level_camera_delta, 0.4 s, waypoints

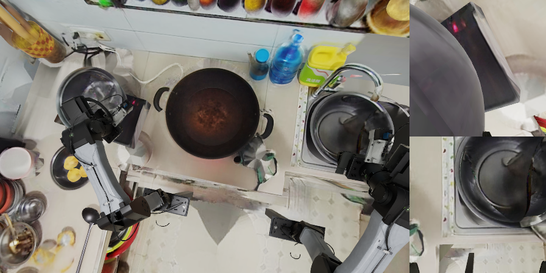R 380 728 73, 11 87 48, 98 -1 -20, 92. L -402 784 215, -9 92 38, 65 34 -68, 11. Camera 1042, -9 98 20, 100 10 0

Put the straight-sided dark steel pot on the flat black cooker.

R500500500500500500500 L451497533508489505489
